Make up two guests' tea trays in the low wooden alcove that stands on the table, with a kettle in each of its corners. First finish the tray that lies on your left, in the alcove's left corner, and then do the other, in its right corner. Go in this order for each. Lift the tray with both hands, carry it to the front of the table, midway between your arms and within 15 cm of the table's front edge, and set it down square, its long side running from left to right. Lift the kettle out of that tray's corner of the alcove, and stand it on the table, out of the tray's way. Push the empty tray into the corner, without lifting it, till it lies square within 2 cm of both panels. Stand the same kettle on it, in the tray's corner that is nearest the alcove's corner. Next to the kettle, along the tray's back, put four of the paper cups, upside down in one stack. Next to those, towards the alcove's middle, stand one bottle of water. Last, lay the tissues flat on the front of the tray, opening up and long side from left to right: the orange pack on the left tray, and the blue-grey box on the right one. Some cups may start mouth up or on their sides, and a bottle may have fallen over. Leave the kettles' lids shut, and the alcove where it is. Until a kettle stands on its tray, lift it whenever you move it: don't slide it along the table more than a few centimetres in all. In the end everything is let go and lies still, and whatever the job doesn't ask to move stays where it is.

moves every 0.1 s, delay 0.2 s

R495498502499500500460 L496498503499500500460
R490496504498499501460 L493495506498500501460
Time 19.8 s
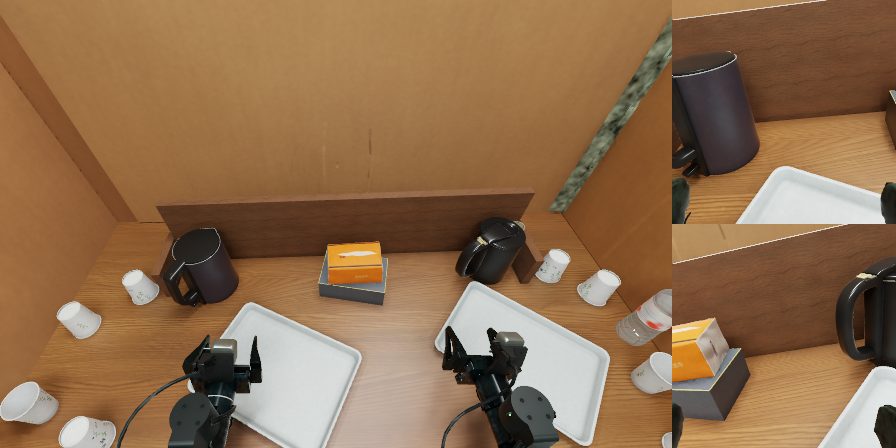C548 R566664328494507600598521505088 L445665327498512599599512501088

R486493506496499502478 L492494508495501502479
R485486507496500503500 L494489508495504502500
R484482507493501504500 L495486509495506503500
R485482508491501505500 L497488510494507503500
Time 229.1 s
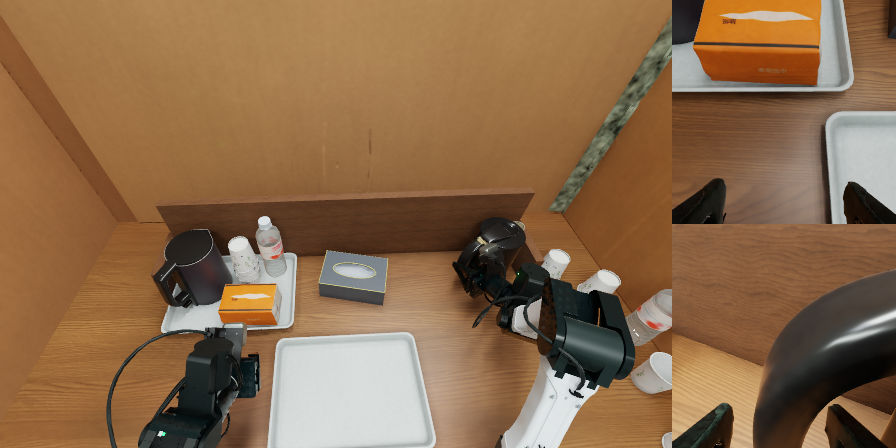C548 R583684386452518586588502548042 L449673320499570571600500502054

R503500498
R503500498500501500465
R502501498500501500465
R501501498499501500485
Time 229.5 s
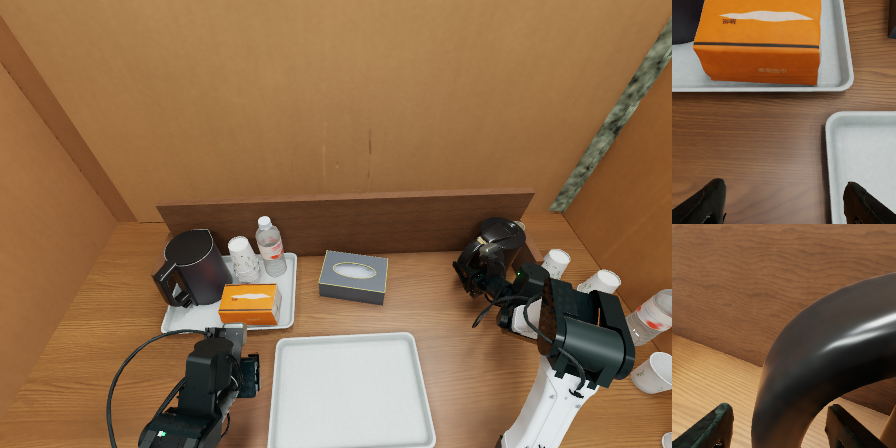C548 R583683386452518586588501548022 L449673320499570571600500502054

R500501498499500500489
R500501498499500500489
R499501498499500500489
R499485499501500499490
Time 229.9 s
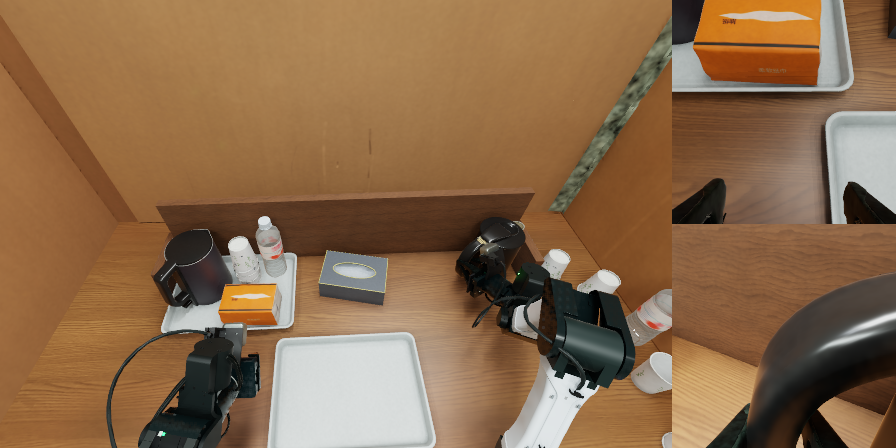C548 R583683387453518586588501548019 L449673320499570571600500502054

R500468500503500499490
R500454500503500499490
R500444501505500499490
R499431502508501498490
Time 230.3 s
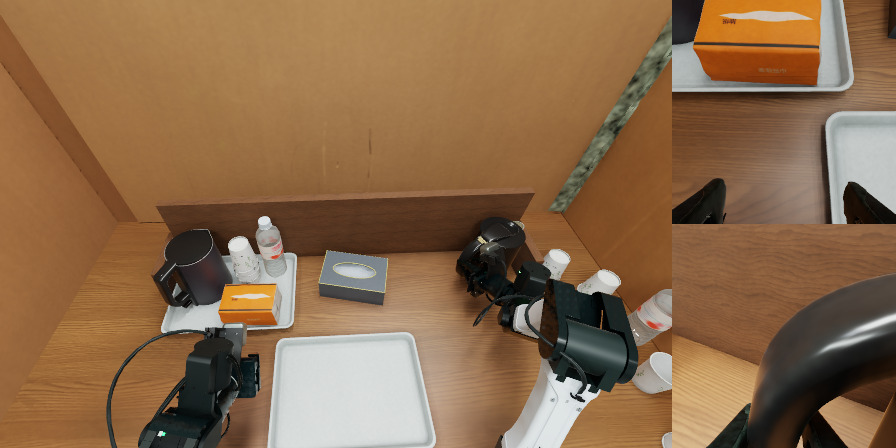C548 R583682386454522586588504547019 L449673320499570571600500502054

R499419505511502496490
R500425508514501494490
R499426503515507492490
R496428497515513491490
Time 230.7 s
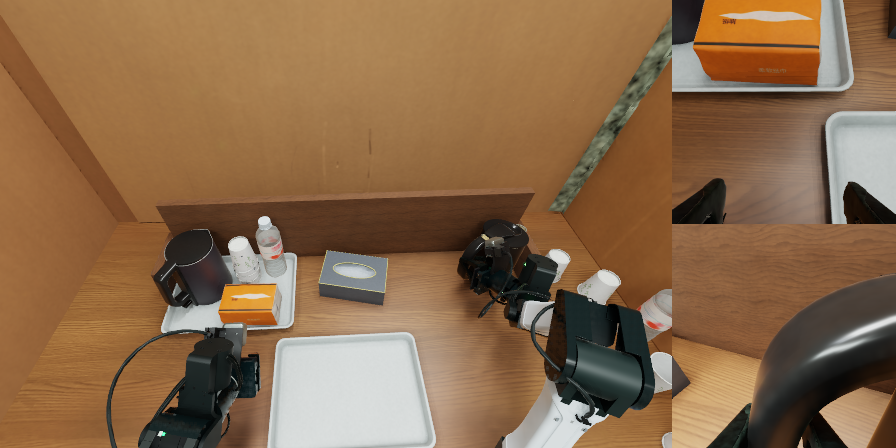C548 R583676383455528585589516542019 L449673320499570571600500502054

R493430487515518490490
R493437480515521490490
R504451477513523490490
R516459475512525491490
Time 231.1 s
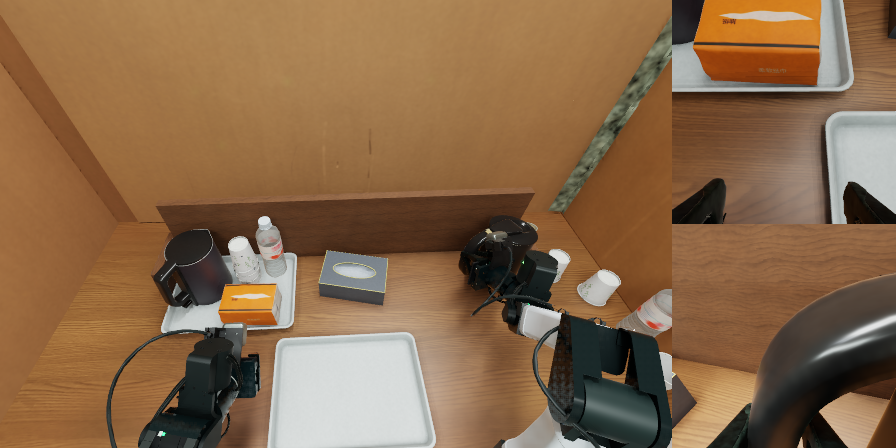C548 R580667379467528590594512531019 L449673320499570571600500502054

R533463480511526491490
R545462485512527491490
R541461492512521491490
R543460493512522490490
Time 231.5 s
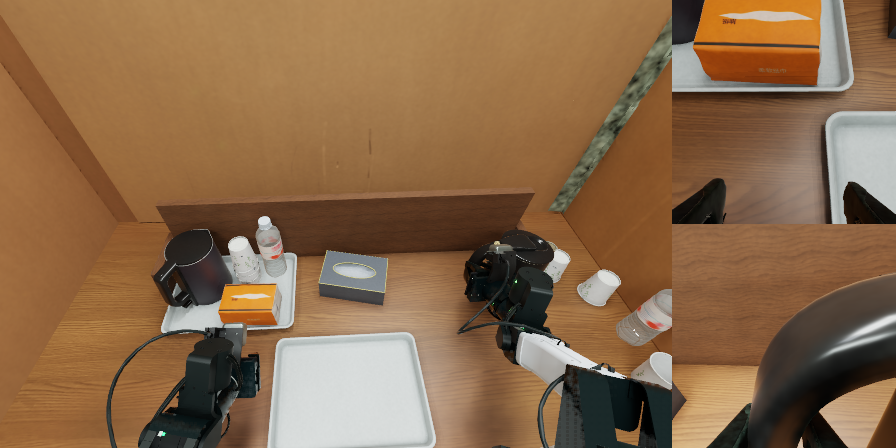C548 R582666370488530595599510509019 L449673320499570571600500502054

R546459493511525490490
R550459495511527490490
R555459496510530490490
R558459500509530489490
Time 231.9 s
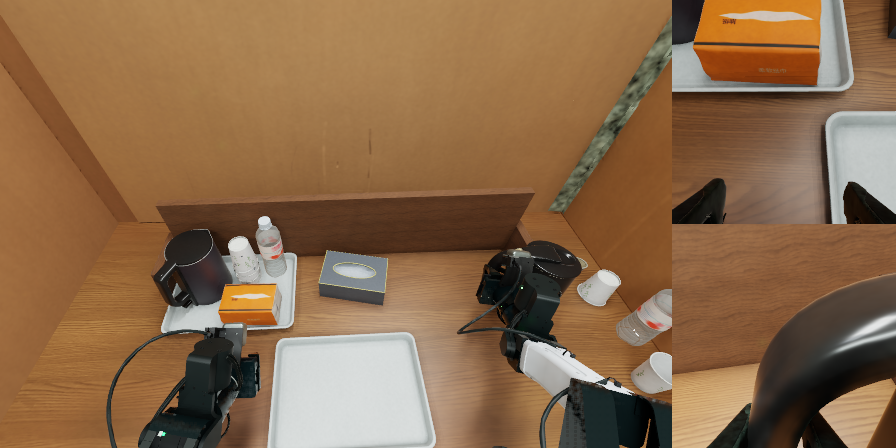C548 R594665367513530594598507484019 L449673320499570571600500502054

R560459504509530489490
R546458507510522489490
R546456507510523489490
R548453506511524489490
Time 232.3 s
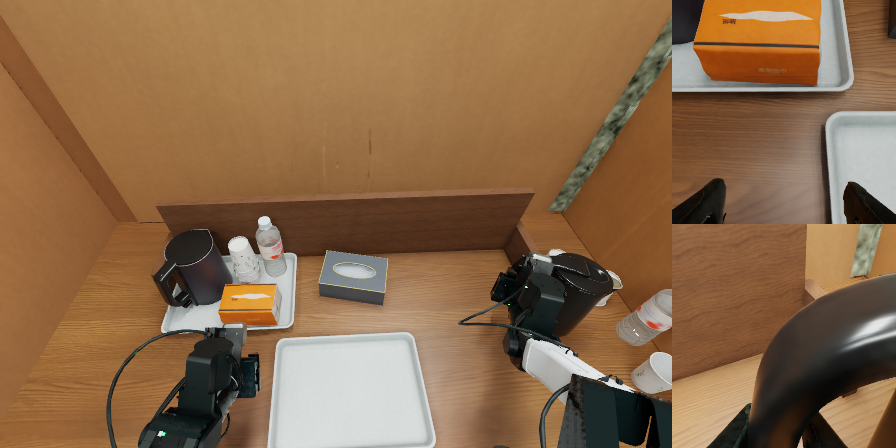C548 R608667364538532587591504459019 L449673320499570571600500502054

R556452507511527489490
R560454505510529489490
R560457504509530489490
R559460503508531489490
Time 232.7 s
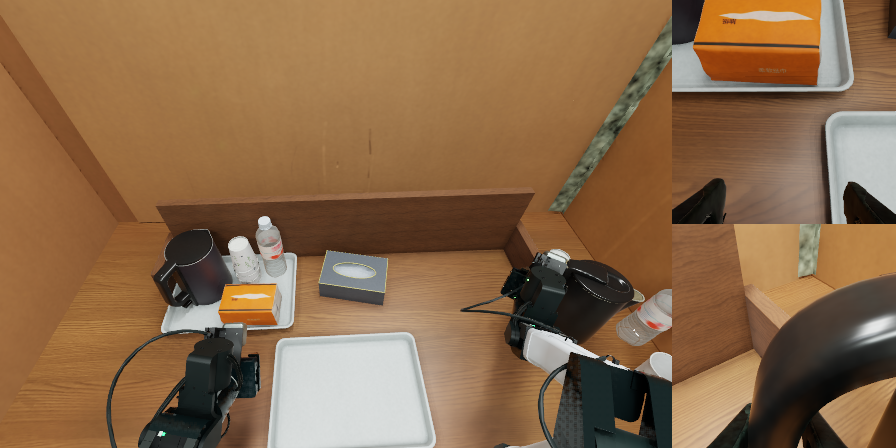C548 R620667365556531576580502440019 L449673320499570571600500502054

R558463502507531489490
R557465501506531489490
R553468500506529490490
R549471501506527490490
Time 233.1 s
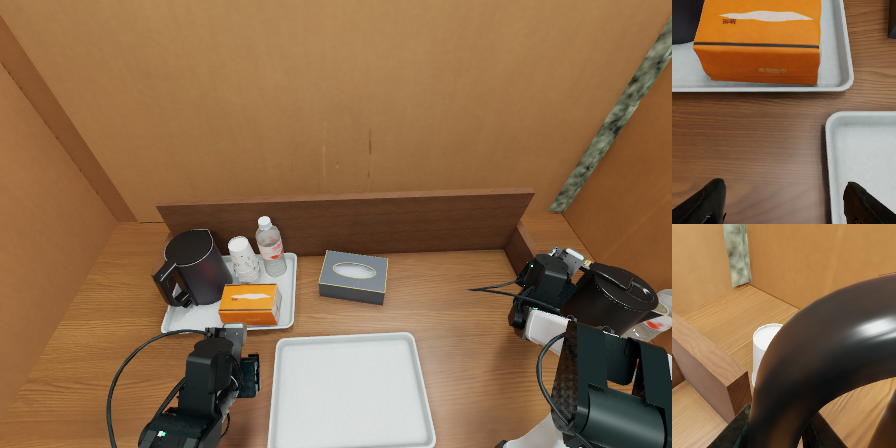C548 R634669366575530559562499421019 L449673320499570571600500502054

R536478500505521491490
R525483499505515491490
R517483499505511491490
R514478500505508492490
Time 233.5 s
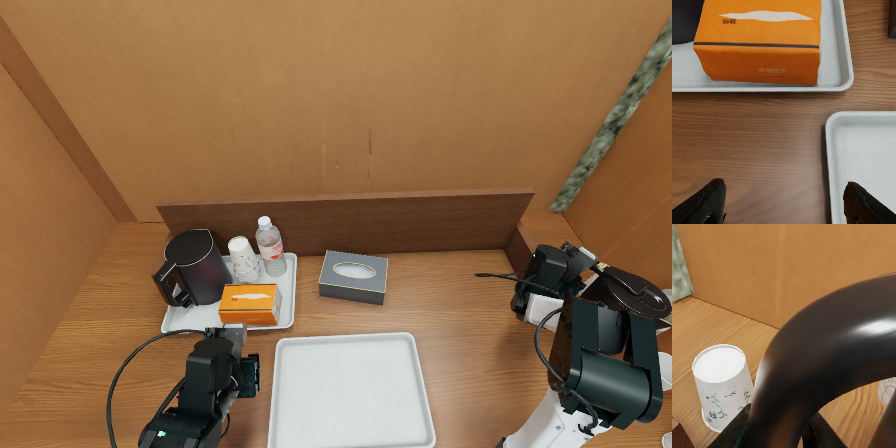C548 R644673366585528544546497411019 L449673320499570571600500502054

R512479499503507492490
R511479500504506492490
R511481499503505492490
R509485498502505493490
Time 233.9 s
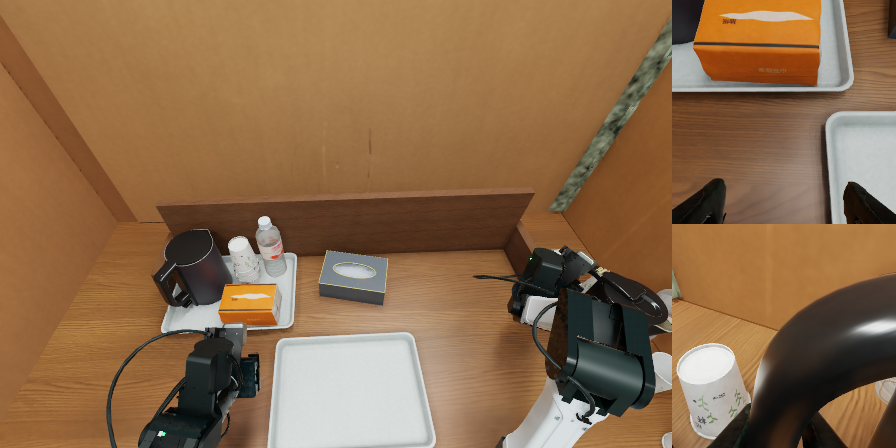C548 R645674366587526542544499410019 L449673320499570571600500502054

R509486497501505493490
R508489496500505494490
R508490496500504494490
R508487496500504494490
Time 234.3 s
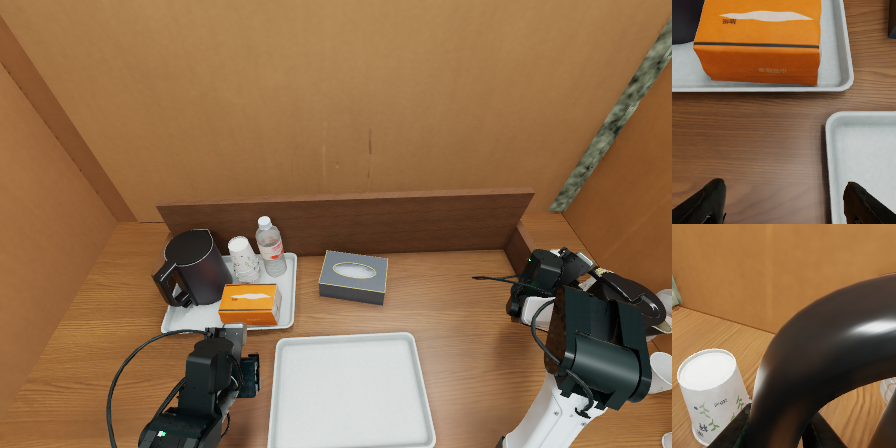C548 R645676367588524542543501410019 L449673320499570571600500502054

R508485496500504494490
R508484496500504494490
R508483495500504494490
R507484495500504494490
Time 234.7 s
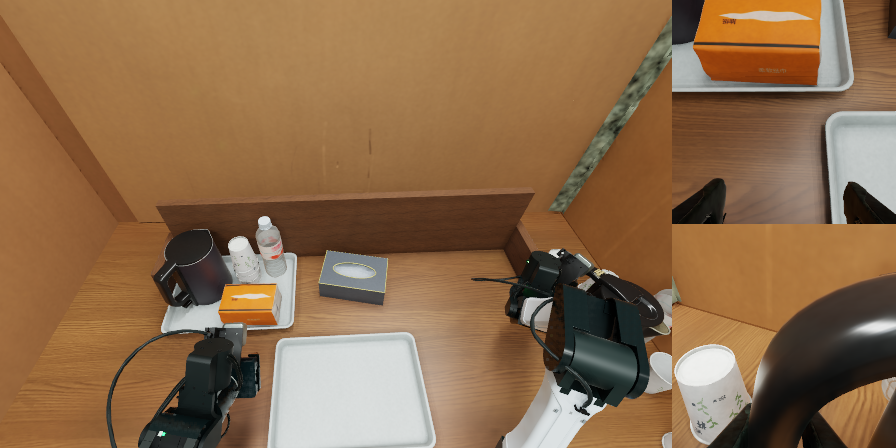C548 R645677367588524542543501410019 L449673320499570571600500502054

R507484495500504494490
R506486496499504495490
R505489497498503496490
R503490499499502497490
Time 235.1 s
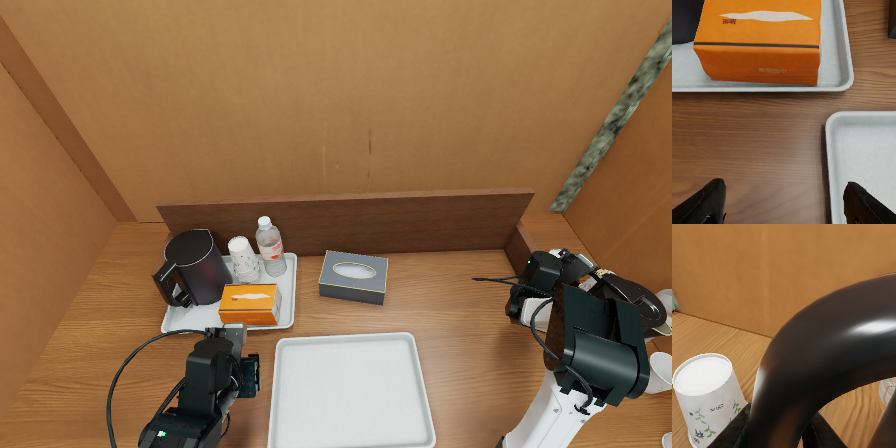C548 R646675367589522541541501409019 L449673320499570571600500502054

R502490501
R501491503
R500491504
R500491504503499499490
